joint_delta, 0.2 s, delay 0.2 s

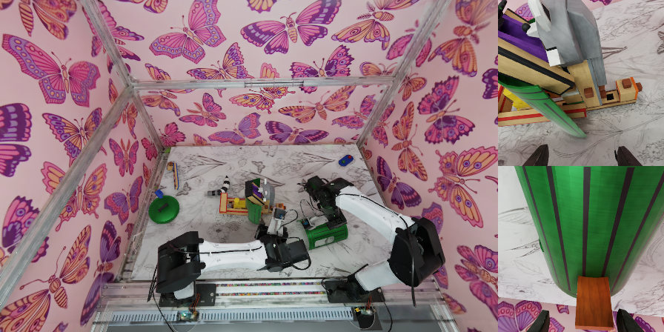R joints 27 87 64 -73 22 -77, 232 -259 108, 6 -37 -93, 97 25 -4, 51. L joints -78 97 64 -39 -61 -53, 212 2 145, 89 3 -46, -10 -96 -25, 54. Camera -105 73 888, 62 0 -78, -2 -100 -1

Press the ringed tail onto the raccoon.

R491504475552504491501 L500500500500500500501
